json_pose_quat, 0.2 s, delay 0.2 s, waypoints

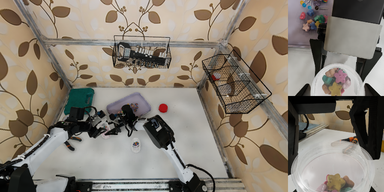R 308 175 76, -43 90 -8, 90 43 -1, 65. L 304 181 125, 39 -54 -75, -81 -58 0, 67. Camera -61 -50 850, 64 -3 -77, -1 -100 2
{"right": {"position": [0.308, 0.175, 0.076], "rotation": [0.574, -0.396, -0.619, -0.360], "gripper": 0.065}, "left": {"position": [0.304, 0.181, 0.125], "rotation": [0.162, 0.831, -0.427, 0.316], "gripper": 0.067}}

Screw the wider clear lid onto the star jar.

{"right": {"position": [0.305, 0.177, 0.074], "rotation": [0.575, -0.402, -0.617, -0.356], "gripper": 0.048}, "left": {"position": [0.302, 0.181, 0.121], "rotation": [0.187, 0.804, -0.478, 0.299], "gripper": 0.053}}
